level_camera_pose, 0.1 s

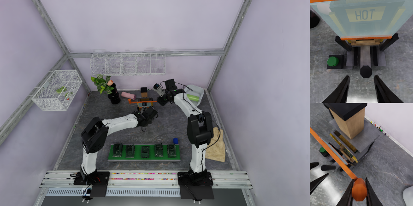R 16 706 604, -49 74 45, 67 0 74, 18. L -93 799 517, -9 74 67, 100 8 4, 49. Camera 884, -1 77 63, 100 2 0
R504676401451574545567500574018 L477700379491574567600508504049

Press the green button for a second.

R504685401452577543567500574000 L479685380505566575600496497050
